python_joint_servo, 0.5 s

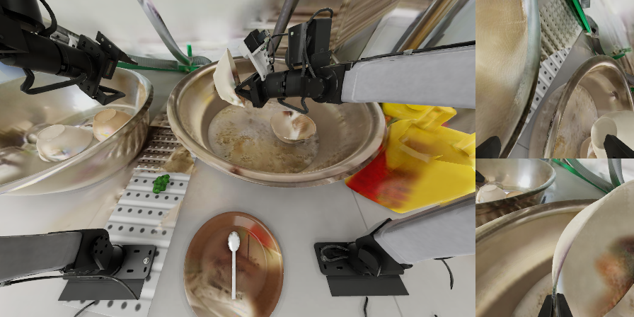R joints 28 93 69 1 -28 -14, 393 -12 241, 50 79 -35, 85 -52 3, 4. L joints 5 77 74 -35 17 -49, 397 295 272, 77 -22 -60, 37 -61 70, 92. Camera -17 -2 462, 60 -1 -80, -1 -100 1
right.servo_j([0.480, 1.617, 1.198, 0.009, -0.494, -0.253])
right.gripper.move(0.004)
left.servo_j([0.082, 1.343, 1.290, -0.614, 0.301, -0.856])
left.gripper.move(0.092)

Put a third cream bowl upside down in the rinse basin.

right.servo_j([0.559, 1.680, 1.124, 0.705, -0.845, 0.187])
right.gripper.move(0.000)
left.servo_j([-0.147, 0.960, 1.014, -0.298, 0.462, -1.443])
